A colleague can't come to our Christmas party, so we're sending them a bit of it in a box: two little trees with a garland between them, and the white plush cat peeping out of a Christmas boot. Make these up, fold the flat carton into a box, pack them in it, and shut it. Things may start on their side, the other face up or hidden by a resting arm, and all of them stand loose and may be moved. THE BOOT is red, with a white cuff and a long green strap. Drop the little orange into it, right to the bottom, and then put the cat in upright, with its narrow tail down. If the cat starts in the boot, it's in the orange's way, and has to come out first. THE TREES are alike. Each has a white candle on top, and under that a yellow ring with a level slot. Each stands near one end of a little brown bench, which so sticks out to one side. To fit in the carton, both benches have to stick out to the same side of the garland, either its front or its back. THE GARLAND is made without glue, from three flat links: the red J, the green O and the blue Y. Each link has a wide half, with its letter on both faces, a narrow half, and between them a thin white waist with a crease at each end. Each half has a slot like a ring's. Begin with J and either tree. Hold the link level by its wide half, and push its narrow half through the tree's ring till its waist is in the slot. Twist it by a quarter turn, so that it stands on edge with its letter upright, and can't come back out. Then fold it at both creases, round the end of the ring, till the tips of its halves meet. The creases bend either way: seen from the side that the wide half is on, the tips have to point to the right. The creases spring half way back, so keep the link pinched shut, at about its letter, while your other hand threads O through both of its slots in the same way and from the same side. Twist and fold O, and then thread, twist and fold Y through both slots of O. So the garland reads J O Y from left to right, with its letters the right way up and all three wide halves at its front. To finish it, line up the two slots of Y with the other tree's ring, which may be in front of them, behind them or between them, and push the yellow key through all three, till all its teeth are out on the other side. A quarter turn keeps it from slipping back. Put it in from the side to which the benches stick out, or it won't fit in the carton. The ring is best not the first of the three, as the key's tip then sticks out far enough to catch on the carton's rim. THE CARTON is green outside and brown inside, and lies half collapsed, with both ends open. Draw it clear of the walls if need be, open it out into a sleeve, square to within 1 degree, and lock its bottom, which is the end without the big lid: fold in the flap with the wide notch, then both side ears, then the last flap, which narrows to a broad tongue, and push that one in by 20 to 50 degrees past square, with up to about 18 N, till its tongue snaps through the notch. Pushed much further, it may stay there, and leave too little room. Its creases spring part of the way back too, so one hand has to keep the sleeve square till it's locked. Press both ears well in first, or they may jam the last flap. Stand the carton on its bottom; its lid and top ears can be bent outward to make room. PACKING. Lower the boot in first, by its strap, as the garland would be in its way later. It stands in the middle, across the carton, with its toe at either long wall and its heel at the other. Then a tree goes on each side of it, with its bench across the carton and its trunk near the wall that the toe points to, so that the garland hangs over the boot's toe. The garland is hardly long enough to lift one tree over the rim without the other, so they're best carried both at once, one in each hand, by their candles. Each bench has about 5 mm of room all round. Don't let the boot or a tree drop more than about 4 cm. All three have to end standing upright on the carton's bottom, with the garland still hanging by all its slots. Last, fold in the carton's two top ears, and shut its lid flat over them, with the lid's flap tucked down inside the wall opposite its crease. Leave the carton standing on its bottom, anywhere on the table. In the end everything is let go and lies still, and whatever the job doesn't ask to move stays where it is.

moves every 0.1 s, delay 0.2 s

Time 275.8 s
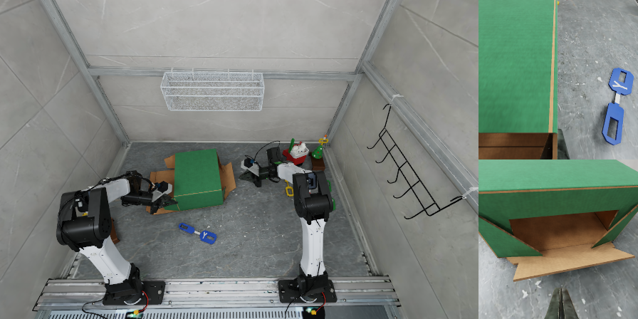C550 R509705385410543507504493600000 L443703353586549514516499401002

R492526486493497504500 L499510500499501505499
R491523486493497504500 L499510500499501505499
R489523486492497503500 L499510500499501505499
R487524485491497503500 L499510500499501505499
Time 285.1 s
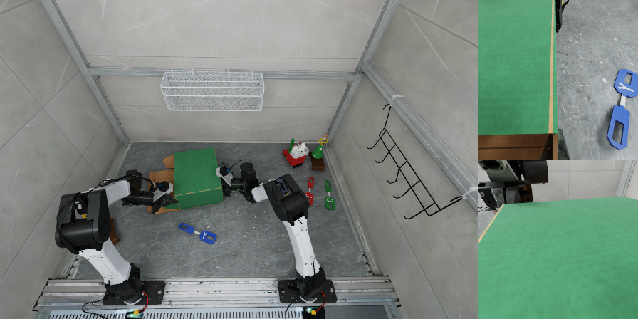C550 R474703375401514504504501600000 L443703354585550517519501402002

R484492492503497502500 L504508499495503503499
R484492492503497502500 L505508498496503503499
R484492491503496503500 L505508497497503503499
R484492491503496503500 L505508497497503503499
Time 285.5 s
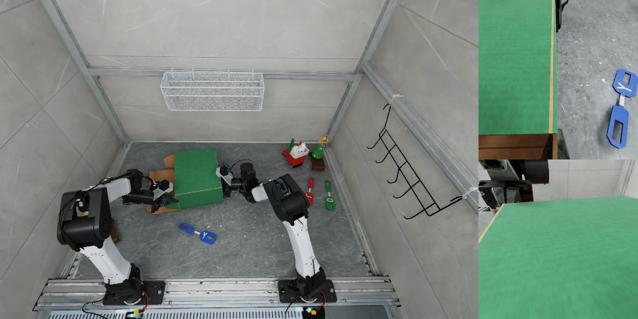C550 R474703376401514505505502600000 L443703354585550515518499402002

R484492491503496503500 L505508497497503503499
R484492491504496502500 L505508497497503503499
R484492491504496502500 L505508497497503504499
R484492491504496502500 L504508497497503504499
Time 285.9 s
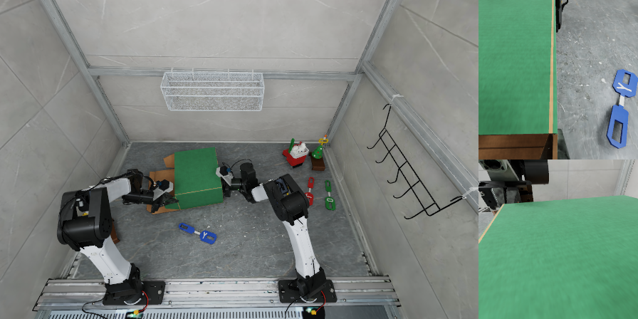C550 R474703376401514505505502600000 L443703354585550514518498402002

R498492495504496501500 L504508497498503504499
R513491499504496500500 L503508497498503504499
R520491501503496499500 L502508496498503504499
R531491504502497497500 L501508496498502504499
R538488507503498497500 L499508496498502504499
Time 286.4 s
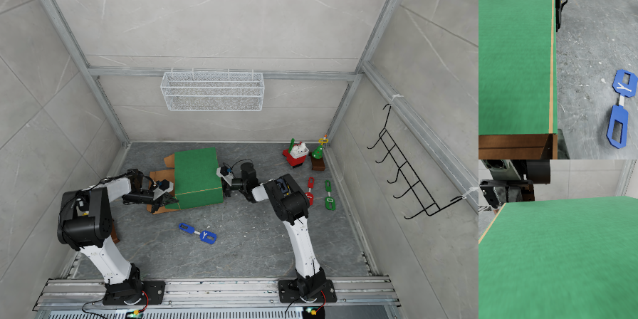C550 R476704376401515503503501600000 L443703354586550514517498402002

R537485507503498497500 L499508495499502504499
R539489508503499496500 L498508495499502504499
R537492507502499496500 L497508495499502504499
R534490507503498497500 L497508495499502504499
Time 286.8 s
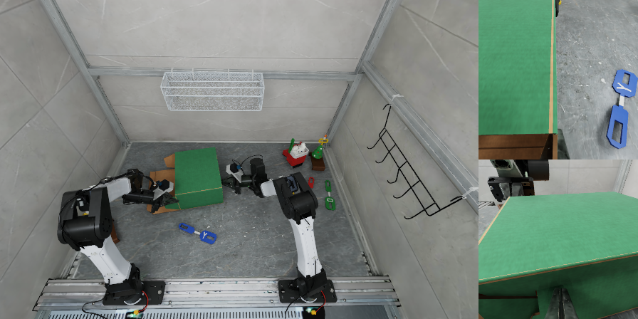C550 R489703379402518503503502600000 L443703354586550514517498402002

R523485506504498498500 L497508495499502504499
R521483506505499499500 L497508495498502504499
R518482504505499499500 L497508495498501504499
R517482505505499499500 L497508496498501504499
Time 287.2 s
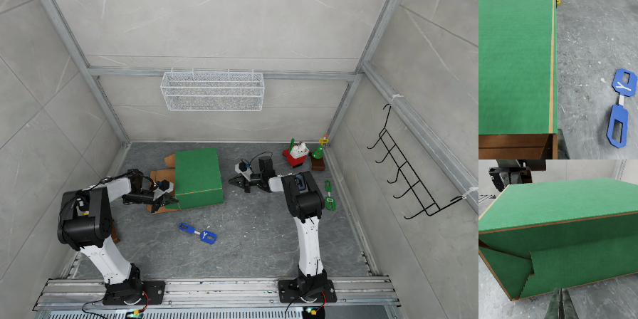C550 R498705381402522502503503600000 L443703354586550514516499401002

R516482506505499499500 L497508496498501504499
R516482507505499500500 L497508496498501504499
R514482505504499500500 L497508496498501504499
R512483504504499500500 L497508496498501504499
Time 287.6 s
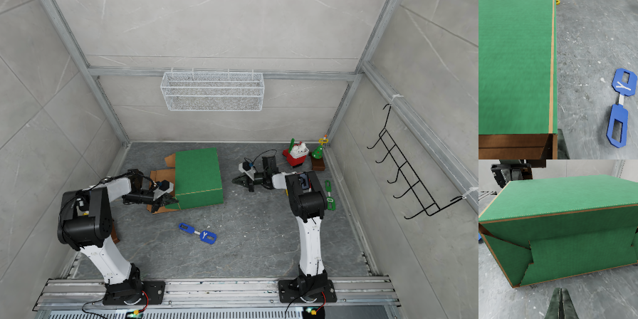C550 R502704382403524501502503600000 L443703354586550514516500401002

R511484504504500500500 L497508496498501504499
R511484504504500500500 L497508496498501504499
R509484504504500501500 L497508496498501504499
R507482504504500501500 L497508496498501504499
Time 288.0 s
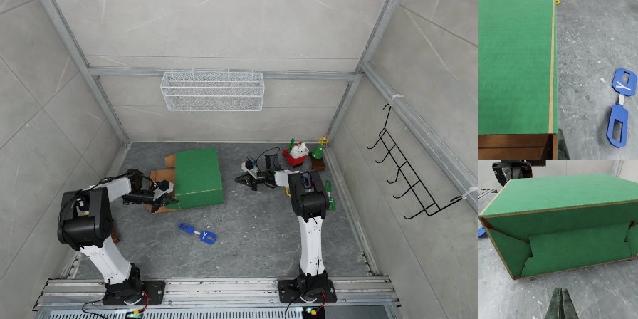C550 R505704382403525501501503600000 L443703354586550514516500401002

R504482503504500501500 L497508496498501504499
R503483503504500501500 L497508496498501504499
R503482504505500501500 L497508496498501504499
R503482504505500502500 L497508496498501504499
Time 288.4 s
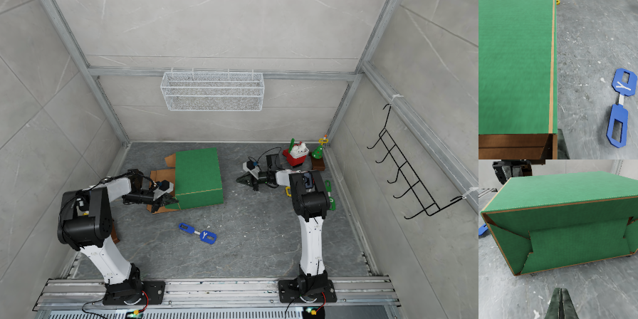C550 R506705382403525500501503600000 L443703354586550514516500401002

R503481504505500502500 L497508496498501504499
R503481504505500502500 L497508496498501504499
R503482505505500502500 L497508496498501504499
R503482505505500501500 L497508496498501504499
R503482505505500501500 L497508496498501504499
R503482505505500501500 L497508496498501504499
R503483504504500501500 L497508496498501504499
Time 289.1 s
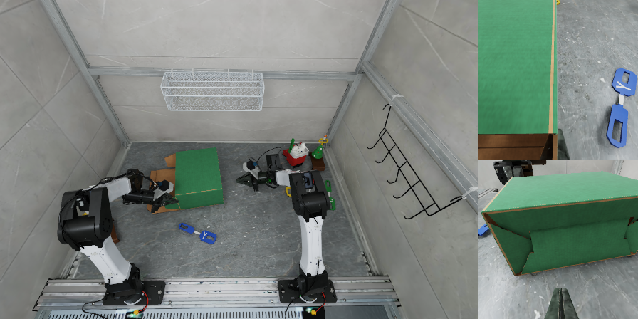C550 R505704382403525500501503600000 L443703354586550514516500401002

R503483504504500501500 L497508496498501504499
R503483504504500502500 L497508496498501504499
R503483505504500502500 L497508496498501504499
R503483505504500502500 L497508496498501504499
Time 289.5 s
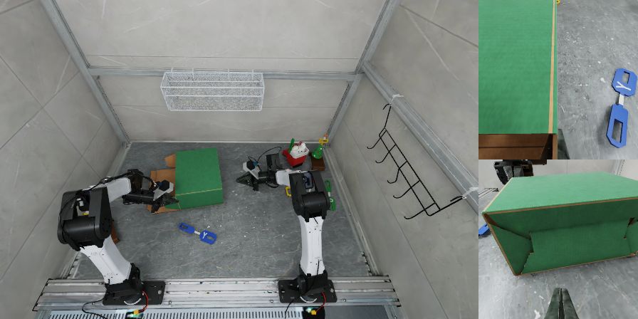C550 R505704382403525500500503600000 L443703354586550514516500401002

R503483505504501501500 L497508496498501504499
R503483505504501501500 L497508496498501504499
R503484505504501501500 L497508496498501504499
R503484505505501501500 L497508496498501504499
R503484505504501501500 L497508496498501504499
R503484505505501501500 L497508496498501504499
R503484505504501501500 L497508496498501504499
R503484505504501501500 L497508496498501504499
R503484505504501501500 L497508496498501504499
R518480507503508500514 L495504502498496502499
R532477510502515499509 L494501509499492501499
R533478509501516499506 L494500510500491500499
R537481513500519498504 L490500515501488501499
R538485514499521497506 L487500520501485501499
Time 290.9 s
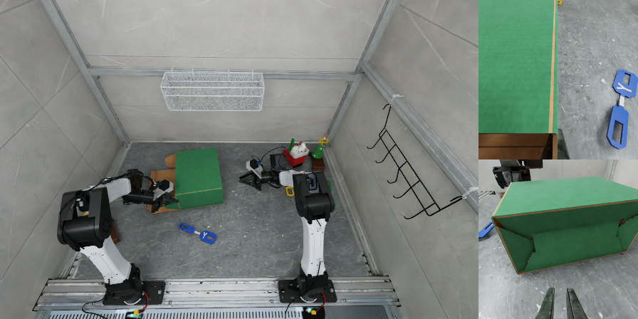C550 R514699383404525510511503599009 L443703354585549516520498402002

R531491510498518497500 L488500519501486502499
R535488512498520496507 L484499523500483502499
R539486514498522496507 L481499526500481502499
R534488511498519496500 L481499523500483503499
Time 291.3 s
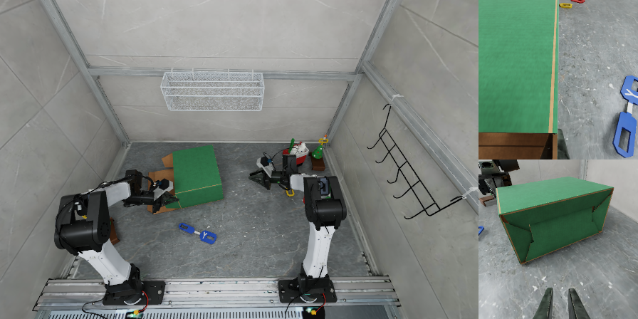C550 R523696385407528525528507596018 L443703357585548524528498404002

R538488512498521496508 L478499525500481503499
R540488512498522496508 L476499527499479503499
R534492509498519497500 L477499524499481503499
R539490511498521496507 L475499525499479503499
